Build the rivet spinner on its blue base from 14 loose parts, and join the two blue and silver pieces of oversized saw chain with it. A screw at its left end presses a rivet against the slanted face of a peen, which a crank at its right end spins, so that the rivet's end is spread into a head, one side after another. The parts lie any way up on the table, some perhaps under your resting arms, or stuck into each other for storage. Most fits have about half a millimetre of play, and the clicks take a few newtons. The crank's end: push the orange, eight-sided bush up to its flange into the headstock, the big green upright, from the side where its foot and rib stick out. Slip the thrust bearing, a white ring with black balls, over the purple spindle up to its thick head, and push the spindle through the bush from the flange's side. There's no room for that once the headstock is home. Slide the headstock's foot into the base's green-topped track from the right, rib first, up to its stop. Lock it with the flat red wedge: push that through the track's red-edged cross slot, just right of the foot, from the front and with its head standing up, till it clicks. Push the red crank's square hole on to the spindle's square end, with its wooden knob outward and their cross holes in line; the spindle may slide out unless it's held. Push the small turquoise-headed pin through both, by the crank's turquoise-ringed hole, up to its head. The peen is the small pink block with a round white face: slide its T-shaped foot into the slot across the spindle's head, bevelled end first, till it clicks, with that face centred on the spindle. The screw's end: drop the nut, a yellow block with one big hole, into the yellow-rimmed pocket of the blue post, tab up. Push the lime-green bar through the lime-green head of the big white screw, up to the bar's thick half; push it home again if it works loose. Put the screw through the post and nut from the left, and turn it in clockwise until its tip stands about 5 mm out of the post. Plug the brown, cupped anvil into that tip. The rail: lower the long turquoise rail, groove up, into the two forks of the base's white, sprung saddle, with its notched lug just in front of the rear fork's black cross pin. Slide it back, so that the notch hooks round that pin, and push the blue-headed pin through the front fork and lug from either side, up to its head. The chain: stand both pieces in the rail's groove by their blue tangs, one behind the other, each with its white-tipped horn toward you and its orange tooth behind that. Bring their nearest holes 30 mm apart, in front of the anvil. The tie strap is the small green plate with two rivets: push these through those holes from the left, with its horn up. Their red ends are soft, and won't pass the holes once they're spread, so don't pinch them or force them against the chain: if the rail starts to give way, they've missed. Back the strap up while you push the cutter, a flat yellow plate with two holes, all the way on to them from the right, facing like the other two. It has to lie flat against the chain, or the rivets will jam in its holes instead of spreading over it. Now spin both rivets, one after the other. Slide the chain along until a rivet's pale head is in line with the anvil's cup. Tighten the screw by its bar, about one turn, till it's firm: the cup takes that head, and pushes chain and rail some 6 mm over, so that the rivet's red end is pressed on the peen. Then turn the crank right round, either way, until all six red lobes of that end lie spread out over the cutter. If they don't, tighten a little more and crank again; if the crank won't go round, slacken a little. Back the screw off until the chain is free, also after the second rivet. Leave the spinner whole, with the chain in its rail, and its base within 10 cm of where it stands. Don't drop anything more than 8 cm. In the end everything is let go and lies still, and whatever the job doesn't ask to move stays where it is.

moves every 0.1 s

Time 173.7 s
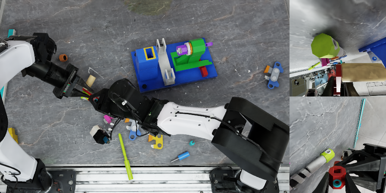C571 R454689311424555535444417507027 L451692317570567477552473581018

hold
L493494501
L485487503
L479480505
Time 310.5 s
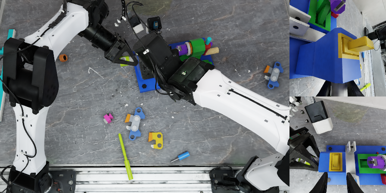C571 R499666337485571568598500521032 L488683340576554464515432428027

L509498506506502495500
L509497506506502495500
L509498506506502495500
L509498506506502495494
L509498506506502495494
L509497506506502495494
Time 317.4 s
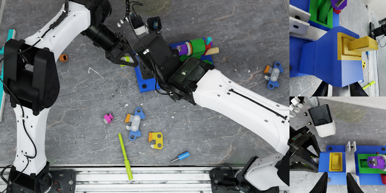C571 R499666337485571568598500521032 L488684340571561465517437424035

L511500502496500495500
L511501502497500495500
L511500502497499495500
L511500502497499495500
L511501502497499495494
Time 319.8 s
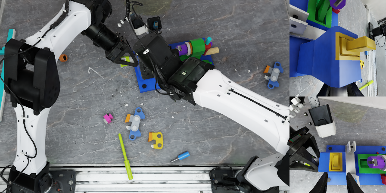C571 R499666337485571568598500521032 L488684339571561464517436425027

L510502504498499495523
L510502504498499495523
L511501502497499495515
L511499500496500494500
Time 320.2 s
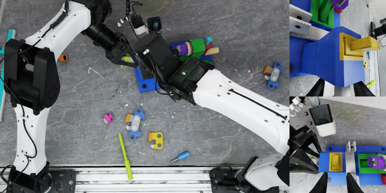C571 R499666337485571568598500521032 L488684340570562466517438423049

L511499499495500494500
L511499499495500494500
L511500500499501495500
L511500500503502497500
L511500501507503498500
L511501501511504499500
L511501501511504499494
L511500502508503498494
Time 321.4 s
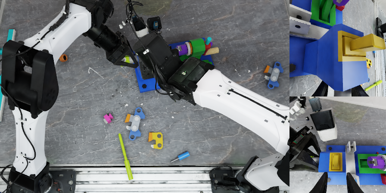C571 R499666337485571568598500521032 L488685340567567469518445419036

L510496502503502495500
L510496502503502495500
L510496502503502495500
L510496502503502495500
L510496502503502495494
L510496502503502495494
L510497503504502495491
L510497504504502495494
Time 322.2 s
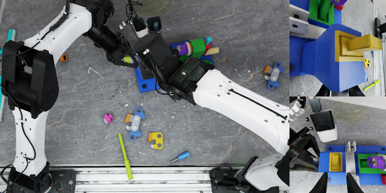C571 R499666337485571568598500521032 L488685339567567468517443419028

L510497505504502495500
L510498506505502495500
L510498506505502495500
L510498506505502495500
L509498506504502495494
L509498506505502495494
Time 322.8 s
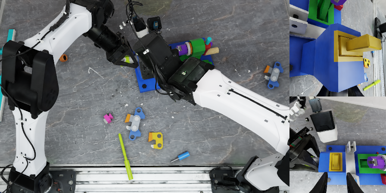C571 R499666337485571568598500521032 L488685339567567468517443419027

L510498506505502495494
L510498506504502495504
L510498506504502495500
L510498506504502495500
L510498506504502495500
L510498506505502495500
L510498506505502495500
L510498506504502495500
L510498506504502495500
L510498506504502495500
L510498506504502495500
L510498506505502495523
L510498506505502495523
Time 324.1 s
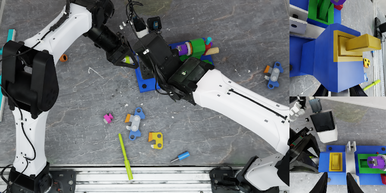C571 R499666337485571568598500521032 L488685339567567468517443419041

L510498506505501495515
L509498507505501495500
L509498507505501495500
L509498507505501495500
L509499508509501497500
L509500508514501499500
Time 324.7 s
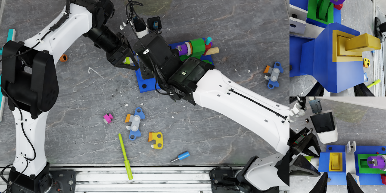C571 R499666337485571568598500521032 L488685339567567468517445419048

L509502509518501501500
L509502509520501502500
L509501510516501501494
L509499510512500499494
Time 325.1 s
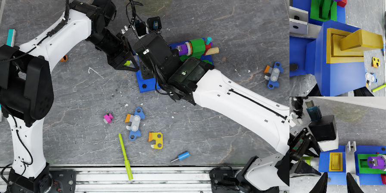C571 R499666337485571568598500521032 L488686339564574477519456412045

L509498509508500498489
L510497508506501497492
L510496507505501497500
L510495505504501496500
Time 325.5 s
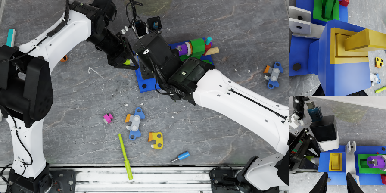C571 R499666337485571568598500521032 L488687340563575479519459411035

L510495505504501496500
L510495505504501496500
L510495505504501496500
L510495505504501496500
L510495505504501496494
L510495505504501496494
L510495505504501496492
L510495506504501496495
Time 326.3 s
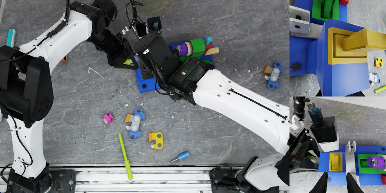C571 R499666337485571568598500521032 L488687339562575478519458411028

L510495507504501496500
L510495508505500496500
L510495508505500496500
L509495508505500496500
L510495508505500496494
L510495508505500496494
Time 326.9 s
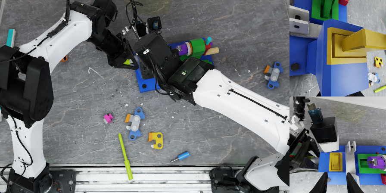C571 R499666337485571568598500521032 L488687339562575478519458411027

L510495508505500496494
L509495508505500495504
L509495508505500495500
L510495508505500496500
L510495508505500496500
L509495508505500496500
L509495508505500496500
L509495508504500496500
L509495508504500496500
L510495508504500496500
L510495508505500496500
L509495508505500496523
L509495508504500496523
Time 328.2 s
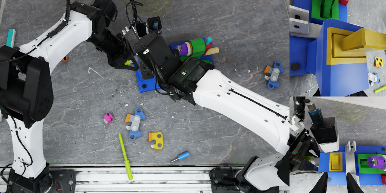C571 R499666337485571568598500521032 L488687339562575478519458411041

L509495508505500495515
L509495509505500495500
L509495509505501495500
L509495509505501495500
L509498509508502497500
L509501509510503499500
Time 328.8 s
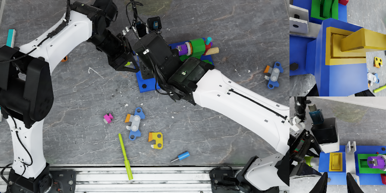C571 R499666337485571568598500521032 L488687339562575478520458411048

L509501509510503499500
L509501509510503499494
L509500509508503498494
L509499508507503497489
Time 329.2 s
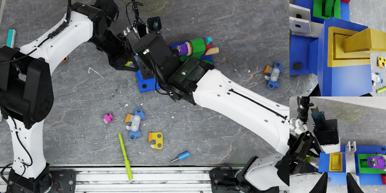C571 R499666337485571568598500521032 L488688339560578481520462410041

L509498506507503497493
L510498505506503496500
L510497506505502496500
L510497506505502496500
L510497506505502496500
L510497506505502496500
L510497506505502496500
L510497506505502496494
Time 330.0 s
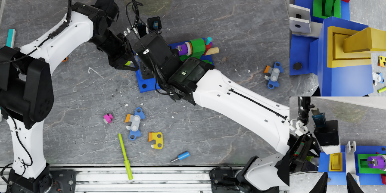C571 R499666337485571568598500521032 L488688340559578481520463409035

L510497506505502496494
L510497505504502496491
L510497505504502496493
L509497507505502495500
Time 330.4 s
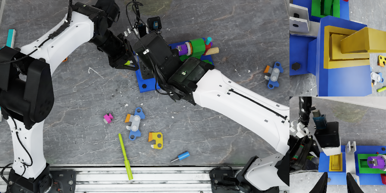C571 R499666337485571568598500521032 L488688339559578480519462409027

L509497508505501495500
L509497508505501495500
L509497508505501495500
L509497508505501495494
L509497508505501495494
L509497508505501495494
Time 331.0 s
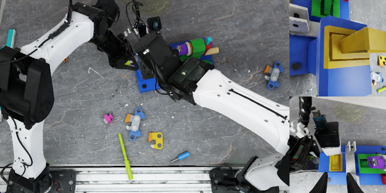C571 R499666337485571568598500521032 L488688339559578480519462409026

L509497508505501495504
L509497508505501495500
L509497508505501495500
L509497508505501495500
L509497508505501495500
L509497508505501495500
L509497508505501495500
L509497508505501495500
L509497508505501495500
L509497508505501495500
L510498508508503497500
L511500507510504499500
L511500508510504499523
L511500508510504499523
L511499509509503498515
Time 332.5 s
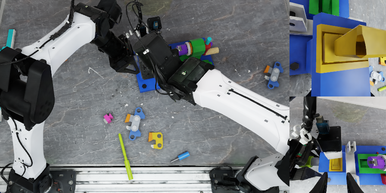C571 R499666337485571568598500521032 L488689338556580480519465408048

L510498511508502496500
L510497511508502496500
L510497511508502495500
L510497511508502495500
L510497511508502495500
L503487512508502496500
L496478514508502496500
L489469516508502496500
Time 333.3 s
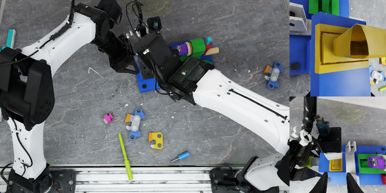C571 R499666337485571568598500521032 L488688338556581481518466408048

L482460517507502496500
L476455516505501496500
L471456511503500497500
L471472501
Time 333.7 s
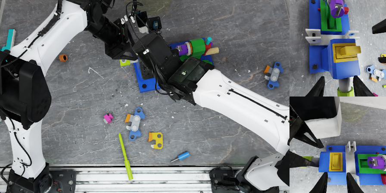C571 R499666337485571568598500521032 L487676346562577489511477403048

L472487493494497504500
L472500488490496507500
L471506488489495509500
L471507489490495509500
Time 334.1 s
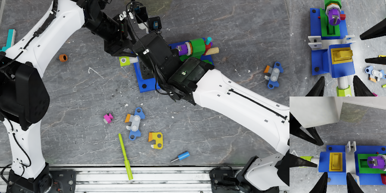C571 R499666337485571568598500521032 L488672345564576489509478403048

L471507490490495509500
L473506490491496509500
L479506489492497508500
L487504488493499506500
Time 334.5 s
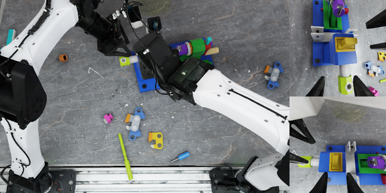C571 R499666337485571568598500521032 L482673346562578488514474404048

L494502489495500504500
L497502492496500503500
L499501496
hold
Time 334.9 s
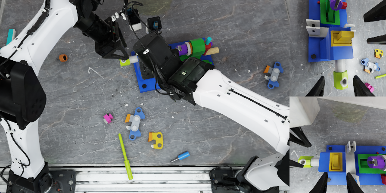C571 R499666337485571568598500521032 L480674343559579485515471405048

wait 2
L501500502
L501500502
L501500502
L502500502
L501500502
hold
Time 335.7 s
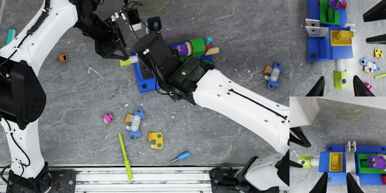C571 R499666337485571568598500521032 L480674343559579485515471405048

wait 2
R497505486498499500500 L498502499498498495500
R494510472497499500500 L495504498496496491500
R492515460496499499500 L493505496495494487500
R493515455496500499500 L491502497495493485500
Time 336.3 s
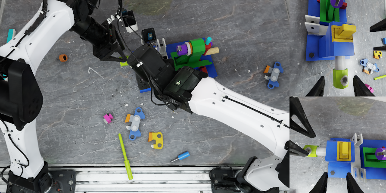C571 R495671329484574565597499525032 L478677342564575484517466407048

R496510457496502500500 L493498498496493483500
R499508459497503500500 L496495499497493482500
R500510459497504500500 L496496498496493481500
R500512458496504500500 L496497497496493481500
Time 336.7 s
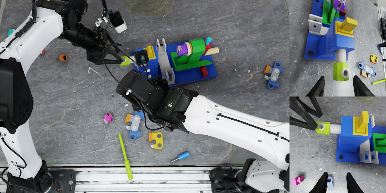C571 R491675316483577561596500527032 L475678342575565486519460411048

R501512459496504499500 L495497498496493481500
R501512459496504499500 L495496498496493481500
R502512459497504499500 L495495498496493481500
R502514460497504498500 L495495498496494481500
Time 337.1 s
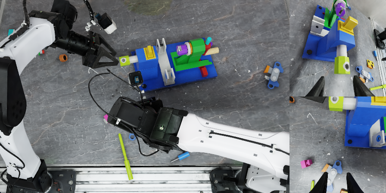C571 R488679302482580557596502528032 L472679341585552490520452415048

R503515460496504498500 L498494498498496486500
R502516461496504498500 L501493499499498490500
R503520461496504496500 L502492498500499493500
R503523461496504495500 L502493497500500495500
